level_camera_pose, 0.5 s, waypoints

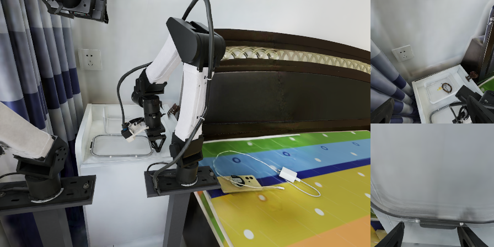R -58 415 623, 15 99 2, -37 4 93, 66. L -272 9 610, 6 43 90, 100 0 -6, 92. Camera 431, 6 44 89, 99 -14 0
R485604406515599502463504593066 L432502403506543590600500494092

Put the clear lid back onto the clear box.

R484604408522597507467501594060 L432502403506543590600500493092
